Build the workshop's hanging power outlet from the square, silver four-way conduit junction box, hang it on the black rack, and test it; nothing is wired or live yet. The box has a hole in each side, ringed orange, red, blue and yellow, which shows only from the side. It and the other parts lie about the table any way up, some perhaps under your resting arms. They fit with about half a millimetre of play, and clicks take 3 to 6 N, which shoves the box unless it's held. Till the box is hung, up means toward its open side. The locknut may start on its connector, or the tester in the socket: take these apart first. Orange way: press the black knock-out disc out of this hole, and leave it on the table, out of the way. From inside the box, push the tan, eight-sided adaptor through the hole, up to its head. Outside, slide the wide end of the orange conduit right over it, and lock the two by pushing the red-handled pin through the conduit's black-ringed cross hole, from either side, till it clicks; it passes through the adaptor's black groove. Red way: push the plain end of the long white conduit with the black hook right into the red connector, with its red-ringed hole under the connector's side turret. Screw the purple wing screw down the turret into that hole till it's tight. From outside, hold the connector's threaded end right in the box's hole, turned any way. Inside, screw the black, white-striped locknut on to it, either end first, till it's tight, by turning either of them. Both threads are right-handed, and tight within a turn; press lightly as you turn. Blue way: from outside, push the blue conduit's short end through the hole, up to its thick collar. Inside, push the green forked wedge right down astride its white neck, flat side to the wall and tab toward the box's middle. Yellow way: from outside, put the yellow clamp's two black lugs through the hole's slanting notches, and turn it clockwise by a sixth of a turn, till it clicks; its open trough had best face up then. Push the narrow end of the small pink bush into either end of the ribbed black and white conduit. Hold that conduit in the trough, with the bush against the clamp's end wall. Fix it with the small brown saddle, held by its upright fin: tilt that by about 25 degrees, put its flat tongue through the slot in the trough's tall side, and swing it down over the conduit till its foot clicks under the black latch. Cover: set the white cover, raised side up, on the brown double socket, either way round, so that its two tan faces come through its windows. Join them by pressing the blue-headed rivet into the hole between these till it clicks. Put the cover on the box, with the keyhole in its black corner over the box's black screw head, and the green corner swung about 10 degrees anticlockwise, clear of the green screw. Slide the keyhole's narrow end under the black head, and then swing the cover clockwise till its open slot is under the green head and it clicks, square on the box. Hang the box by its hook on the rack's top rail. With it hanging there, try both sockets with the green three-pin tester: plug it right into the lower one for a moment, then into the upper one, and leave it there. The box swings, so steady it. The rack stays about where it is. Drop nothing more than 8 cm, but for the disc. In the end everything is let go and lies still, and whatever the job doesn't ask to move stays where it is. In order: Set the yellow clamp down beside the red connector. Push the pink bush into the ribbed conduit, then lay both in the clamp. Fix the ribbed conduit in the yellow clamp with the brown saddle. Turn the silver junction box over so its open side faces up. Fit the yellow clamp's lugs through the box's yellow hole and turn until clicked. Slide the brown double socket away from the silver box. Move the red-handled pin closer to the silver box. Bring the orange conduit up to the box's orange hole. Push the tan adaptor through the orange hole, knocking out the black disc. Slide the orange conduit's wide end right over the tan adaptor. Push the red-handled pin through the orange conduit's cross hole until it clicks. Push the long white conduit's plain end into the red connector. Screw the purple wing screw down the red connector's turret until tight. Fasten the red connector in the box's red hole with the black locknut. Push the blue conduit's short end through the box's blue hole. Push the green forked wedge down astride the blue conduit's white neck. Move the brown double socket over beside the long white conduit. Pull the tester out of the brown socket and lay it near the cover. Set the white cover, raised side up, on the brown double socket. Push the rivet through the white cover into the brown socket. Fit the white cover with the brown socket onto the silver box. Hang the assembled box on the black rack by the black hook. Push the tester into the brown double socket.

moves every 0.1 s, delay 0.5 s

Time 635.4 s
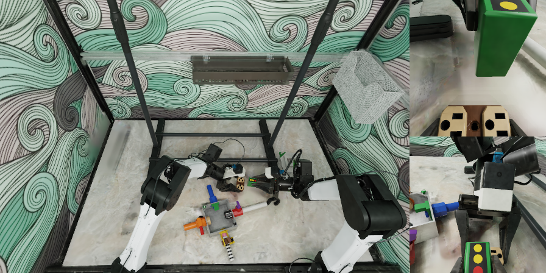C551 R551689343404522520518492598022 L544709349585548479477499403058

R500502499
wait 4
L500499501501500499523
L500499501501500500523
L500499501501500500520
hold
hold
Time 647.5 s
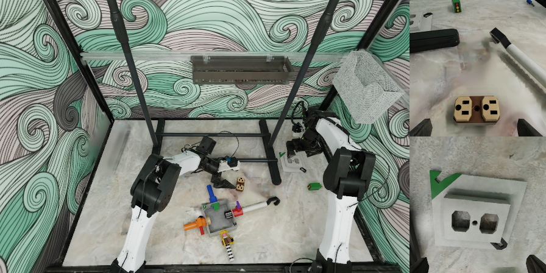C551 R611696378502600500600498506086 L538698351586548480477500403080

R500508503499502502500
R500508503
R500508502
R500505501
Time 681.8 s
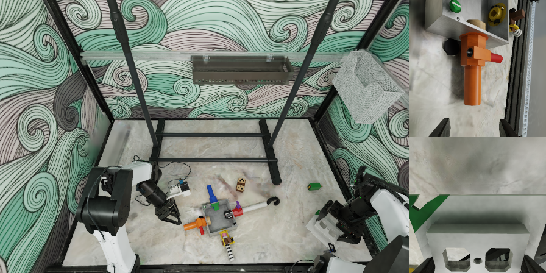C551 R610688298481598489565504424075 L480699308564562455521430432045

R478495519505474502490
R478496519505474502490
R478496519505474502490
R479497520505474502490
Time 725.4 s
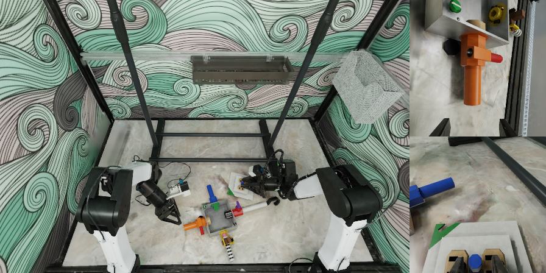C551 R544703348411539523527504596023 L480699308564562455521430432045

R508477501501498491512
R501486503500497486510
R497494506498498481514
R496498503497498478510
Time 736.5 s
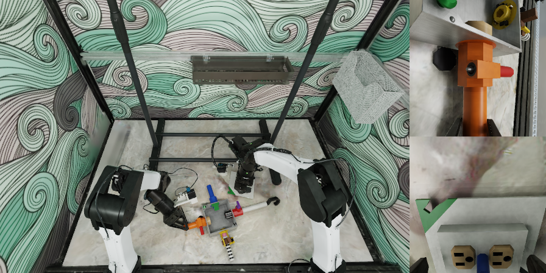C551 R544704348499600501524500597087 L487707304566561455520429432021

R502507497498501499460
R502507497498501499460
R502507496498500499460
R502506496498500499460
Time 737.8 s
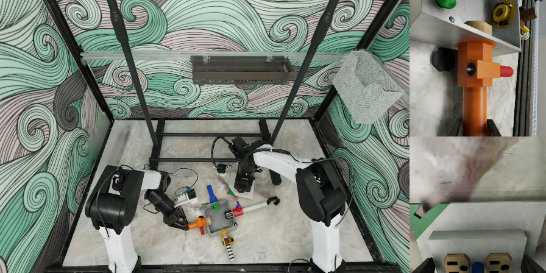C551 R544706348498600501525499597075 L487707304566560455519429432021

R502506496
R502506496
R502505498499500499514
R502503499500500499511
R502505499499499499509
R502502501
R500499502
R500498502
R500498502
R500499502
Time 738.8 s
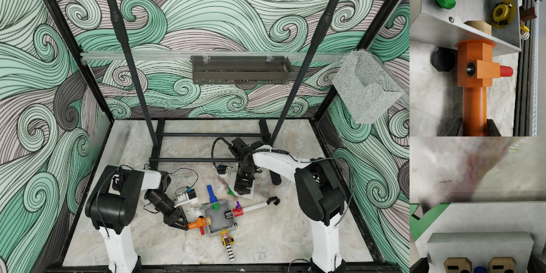C551 R544708347499600500525500597086 L487707304566560455519429432021

R500498502
R500498502
R500498502
R500498502
R500498502
R500498502
R500498502
R500499502
R500498503501499500495
R500497503501499500495
R500497502501499500460
R500497501500499500460
R500497500500498500460
R500497500500498500460
R500497500500499500460
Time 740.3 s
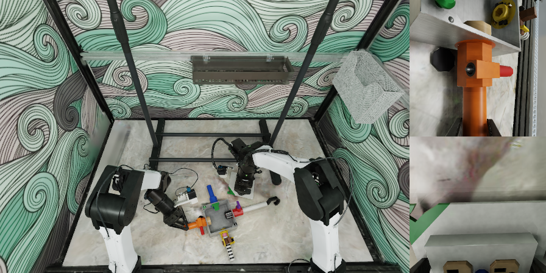C551 R544708347500600500525500597083 L487707304565560455519429432021

R500497500
R500497500
R500497500
R499497500
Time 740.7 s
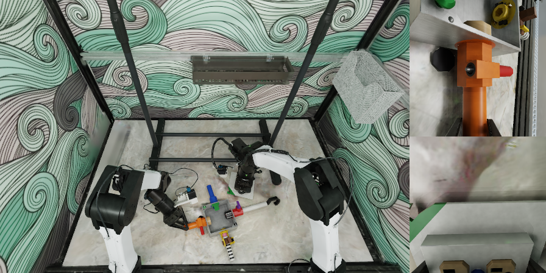C551 R545708348500600501525499597076 L487707304565560454519429432021

R499497501
R499497501
R499497501
R499497501
R499497502
R499498502
R498498502
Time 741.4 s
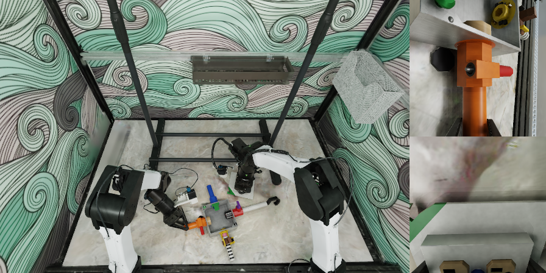C551 R545708348500600501525499597076 L487707304565560454519429432021

R498498503
R498498503
R498498502
R499499502
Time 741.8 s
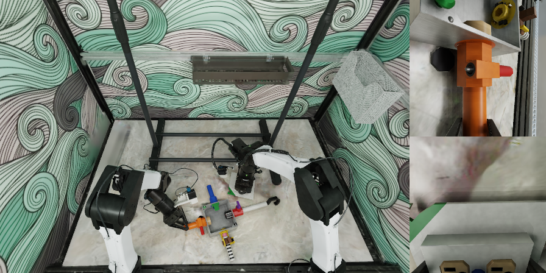C551 R545708347501600500525500597076 L487707304565560454519429432021

hold
hold
hold
hold
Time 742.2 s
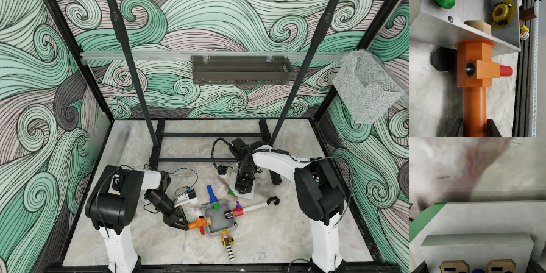C551 R545708348501600500525500597076 L487707304565560454519429432021

hold
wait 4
R500487499
R500476499
R500466499
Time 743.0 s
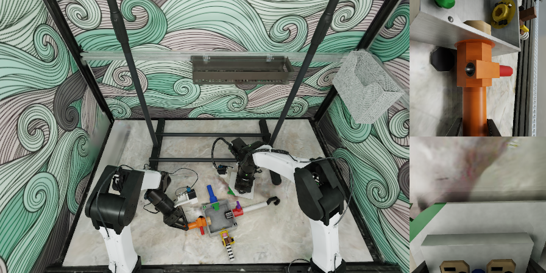C551 R545708348500600500525500597075 L487707304565560454519429433021

R501461497
R503468494
R504478493
R504487492
R503491494
R502492496
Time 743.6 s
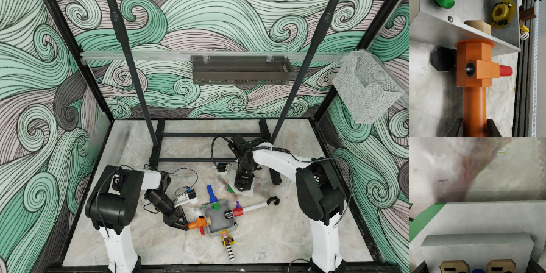C551 R544703349500600501524499597075 L487707304565560454519429433021

R502492497
R501492498
R500493499
R500496499
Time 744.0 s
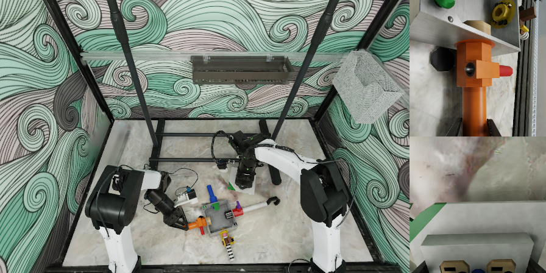C551 R544698349500600501524499597075 L487707304565560454519429433021

hold
hold
hold
R493494494499504500490
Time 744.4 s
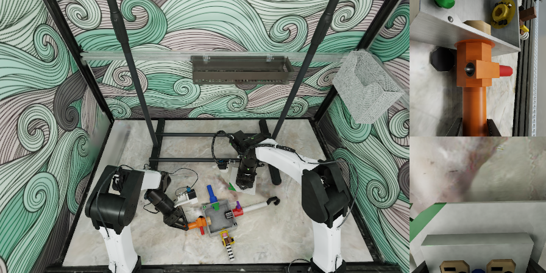C551 R545697348500600500524500597075 L487707304565560454519429433021

R486487488499508500490
R479476480499515500490
R472468473499519500490
R474469465498522500490
R480474460497523499490
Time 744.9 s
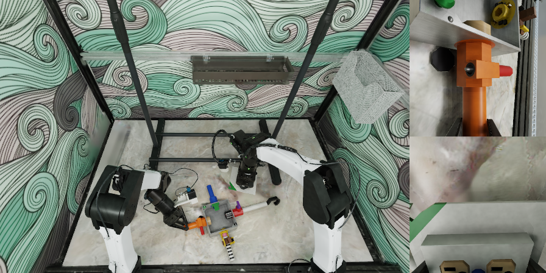C551 R545696348500600501524499597075 L487707304565560454519429433021

R487483461495521499490
R491491459493520498490
R493497456492520498490
R494500452491519498490
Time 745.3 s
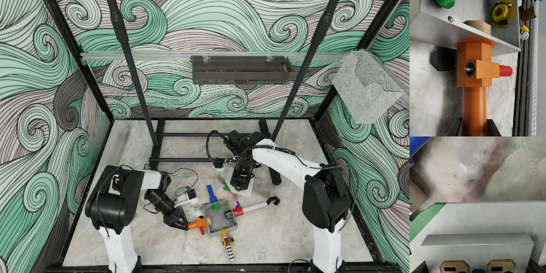C551 R538689342501600500535499594075 L487707304565560454519429433021

R495500449491519497490
R496500450492520497490
R497500453492520497490
R494505458495522496490
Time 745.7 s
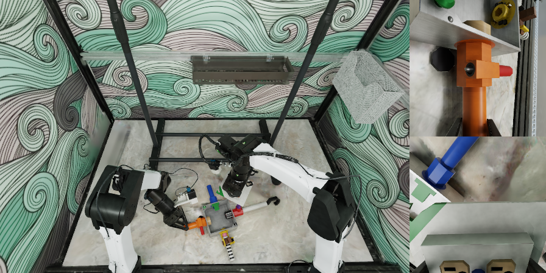C551 R533682333500600499549500587075 L487707304565560454519429433021

R490509463497525496490
R483516478502525497490
R478520492506525498490
R481517502506520499490
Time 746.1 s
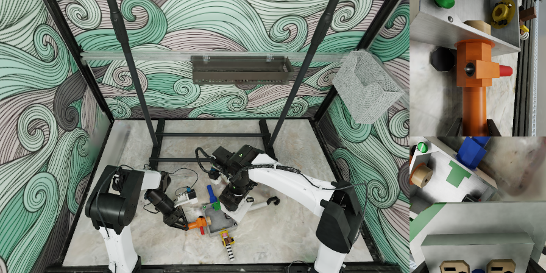C551 R531681317502600492564505577075 L487707304565560454519429433021

R483520507506517499490
R486523509506514498490
R486525509506512497490
R488525507505510497490
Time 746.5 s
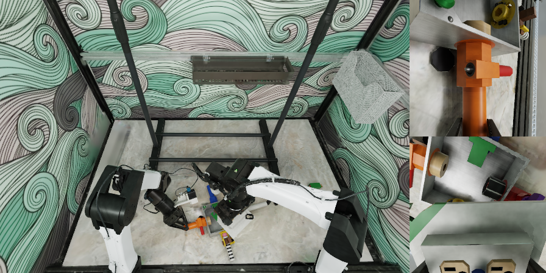C551 R527682306503599490578503563075 L487707304565560454519429433021

R493525505504507496490
R497525505503505496490
R500526503501503496490
R500527503501502496490
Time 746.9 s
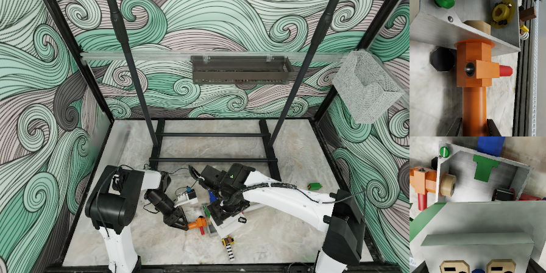C551 R522683306499600496587503550075 L487707304565560454519429433021

R500527502501501496490
R500525503501501496490
R500522502500501496490
R500520502500500496490
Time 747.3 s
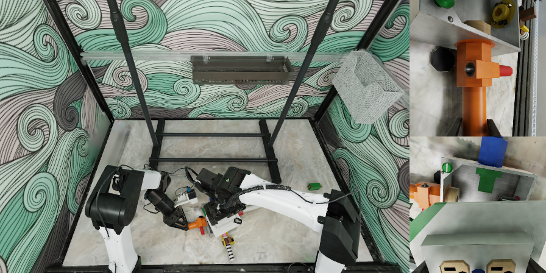C551 R519686307498600500590502544075 L487707304565560454519429433021

R501518501500500495490
R502518501500500495490
R502517501500500495490
R502517501500500495490
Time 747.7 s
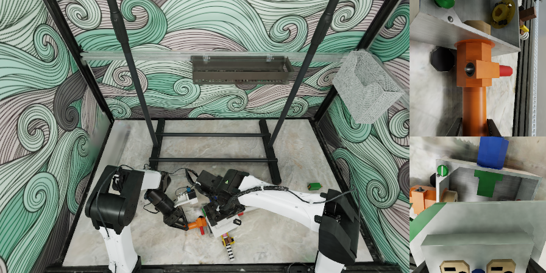C551 R519688308498600500590501543075 L487707304565560454519429433021

R502514500500500496490
R502509500
R501503500
hold
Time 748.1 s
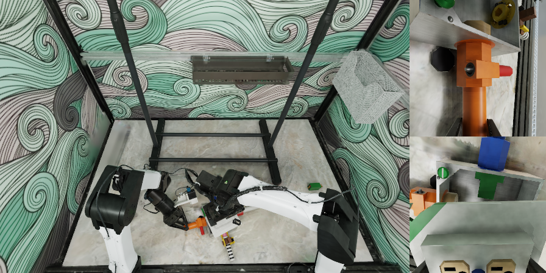C551 R519689308499600500590501543075 L487707304565560454519429433021

hold
hold
hold
R500503500
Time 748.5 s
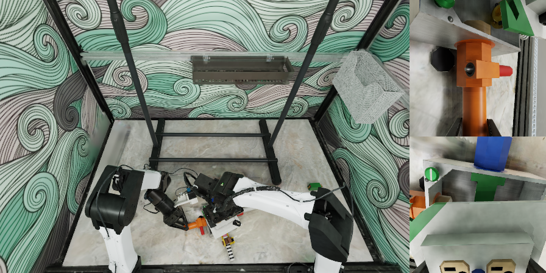C551 R519693308502600500590498543075 L487707304565560454519429433021

R500505500
R501507500
R501508501501500500490
R501509501
R500508502
R499505502
R498503502
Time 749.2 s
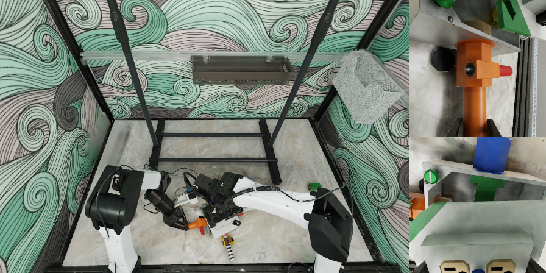C551 R519694308502600501590498543075 L487707304565560454519429433021

R499502501
hold
hold
hold
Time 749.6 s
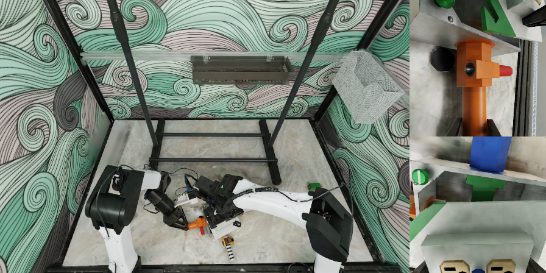C551 R520696308503600501590497543075 L487707304565560454519429432021

hold
R500502500
R500502500
hold
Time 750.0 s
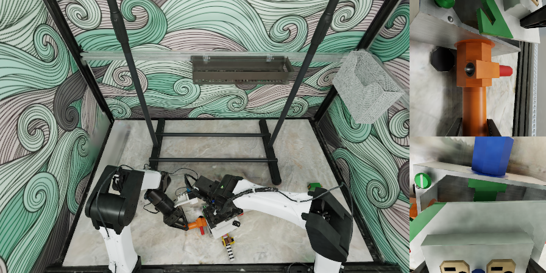C551 R519697308502600502590498543075 L487707304565560454519429432021

hold
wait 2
R500501500
R500501500501499500490
R500502500
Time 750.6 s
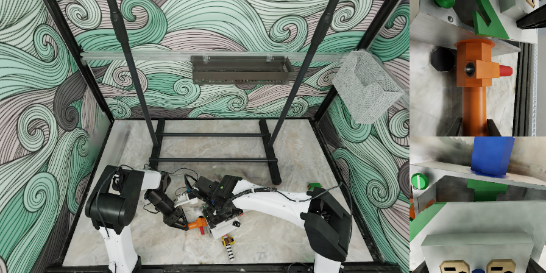C551 R519697308502600501590497543075 L487707304565560454519429432021

R500501500502499500490
R499501501
R499501501
R499502501
R499502500
R496501502501500502490
R493500504502500503490
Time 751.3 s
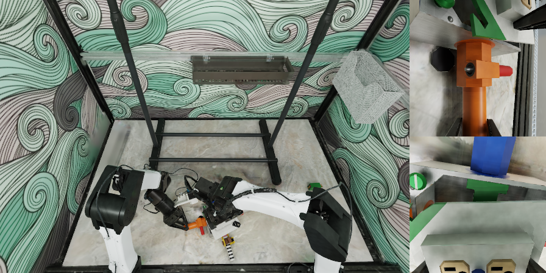C551 R519698308503600502590497544075 L487707304565560454519429432021

R497500506
R500500507502500501490
R504500505501500499490
R507500502500500497490
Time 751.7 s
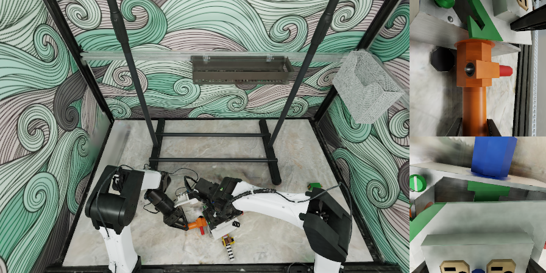C551 R519699308502600503590496544075 L487707304565560454519429432021

R506500496498500497490
R506500493497500497490
R503500493497500499490
R500500494497500500490
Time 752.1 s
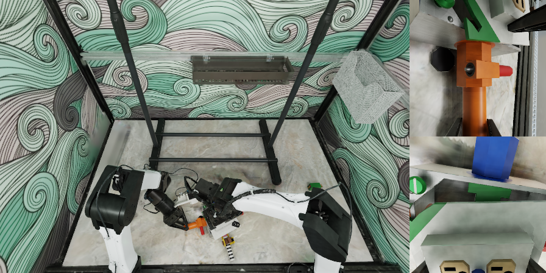C551 R519699308502600504590497544075 L487707304565560454519429432021

R496499496498500502490
R493498498498500503490
R493498498499500503490
R495500500
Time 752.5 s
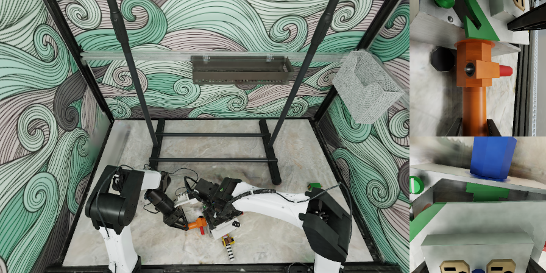C551 R520699309503600504590496544075 L487707304565560454519429432021

R497501501499500502490
R500503501499500501490
R503504501499501499490
R504502501
R503501500
R503501500
R503501500
